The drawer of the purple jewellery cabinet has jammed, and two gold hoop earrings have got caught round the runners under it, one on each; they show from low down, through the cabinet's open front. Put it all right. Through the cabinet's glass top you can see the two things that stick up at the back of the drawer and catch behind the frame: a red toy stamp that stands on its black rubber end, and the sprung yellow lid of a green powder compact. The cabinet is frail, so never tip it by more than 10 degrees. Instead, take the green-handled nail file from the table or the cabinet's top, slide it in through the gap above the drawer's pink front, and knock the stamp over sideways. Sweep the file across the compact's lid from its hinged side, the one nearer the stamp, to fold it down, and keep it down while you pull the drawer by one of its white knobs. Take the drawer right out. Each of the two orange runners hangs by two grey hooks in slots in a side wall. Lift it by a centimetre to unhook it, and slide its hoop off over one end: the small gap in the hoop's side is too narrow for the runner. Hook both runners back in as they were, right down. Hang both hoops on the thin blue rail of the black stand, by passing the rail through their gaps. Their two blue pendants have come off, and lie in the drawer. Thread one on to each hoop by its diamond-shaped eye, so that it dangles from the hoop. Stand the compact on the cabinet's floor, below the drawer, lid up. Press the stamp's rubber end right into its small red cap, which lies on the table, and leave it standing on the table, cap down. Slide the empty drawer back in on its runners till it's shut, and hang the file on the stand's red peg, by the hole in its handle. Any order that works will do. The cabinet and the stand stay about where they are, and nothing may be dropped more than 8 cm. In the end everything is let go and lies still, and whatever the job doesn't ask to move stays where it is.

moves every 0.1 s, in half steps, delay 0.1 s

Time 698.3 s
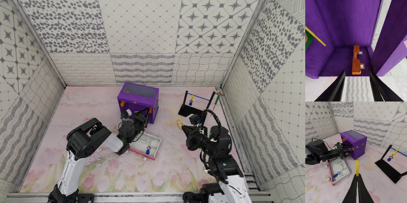C551 R534662346447534578583499556004 L494690386552501586502400500055

L469466426498506505500
L478466421496512513500
L491488433489520526500
L503518445481524539500
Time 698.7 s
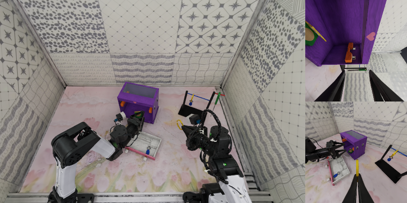C551 R534662346447534578583499556004 L488682376553500585503400499055

L514548453475528548500
L518570452470532556500
L517580449467534559500
L517574449469534558500
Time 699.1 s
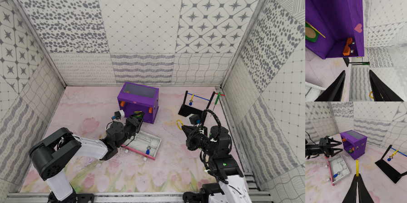C551 R534662346447534578583499556004 L488679371560514579520402503055

L519564450470534556500
L517558449472534555500
L514556448470534556500
L509558444470534556500
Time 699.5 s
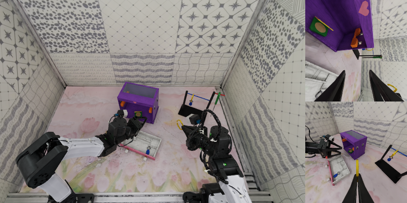C551 R534662346447534578583499556004 L490683366564536568543410508055

L509556442470534556500
L505556439470534556500
L502556438469532554500
L500554437469532554500
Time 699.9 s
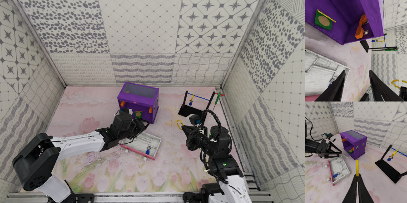C551 R534662346447534578583499556004 L492685361562556555563423508055

L499556436470532556500
L496562435468532557500
L493570434467532559500
L489572434465530560500
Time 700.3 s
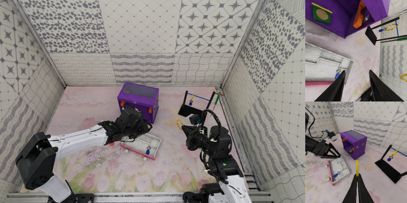C551 R534662346447534578583499556004 L495685356555571543578437504055

L486568433465530560500
L484562434467530559500
L480560434467530559500
L477558433468528561500
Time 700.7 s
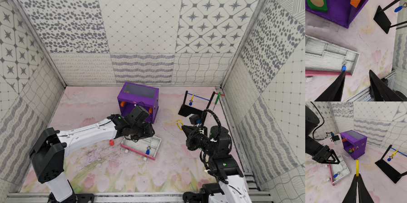C551 R534662346447534578583499556004 L497689350543586528590456497055

L474558435469528563500
L471556434469528563500
L467566438471526562500
L464572442473522557500
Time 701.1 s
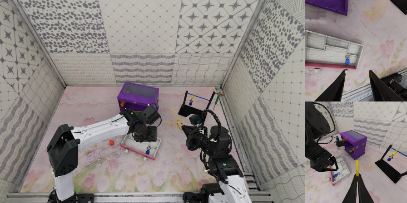C551 R534662346447534578583499556004 L499692345527595515596475487055

L461570450478516549500
L462564461481510539500
L468554472487506527500
L474548480490502521500
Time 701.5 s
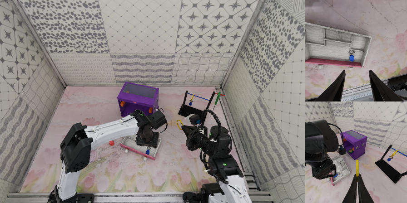C551 R534662346447534578583499556004 L498698340512599506597489480055

L478548482491502518500
L478554482489502519500
L477558480489502519500
L477560480489500519500
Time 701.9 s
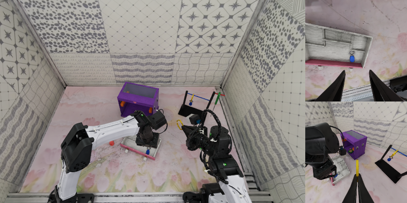C551 R534662346447534578583499556004 L498700341512599506597489479055

L476558479489500519500
L477550480491500518500
L477544480490500516500
L477540480491500518500
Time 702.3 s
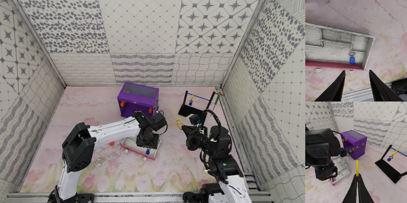C551 R534662346447534578583499556004 L498702340512599506597490479055

L477540480491500518500
L477538480489500519500
L477538480488500517500
L476538479488500517500
L476536479490500516500
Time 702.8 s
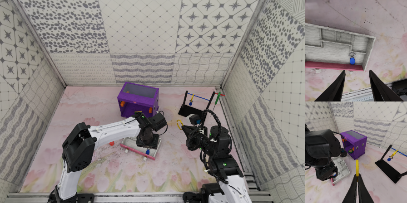C551 R534662346447534578583499556004 L498703341511599506597490479055

L477536478490500516500
L477536478490500516500
L476534479488500517500
L476534479488500517500
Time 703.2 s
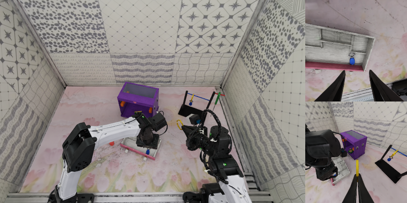C551 R534662346447534578583499556004 L498703341512599506597490479055

L476534479488500517500
L476534479488500517500
L500500500500500500500
L500500500500500500500
L503494501
L502494499
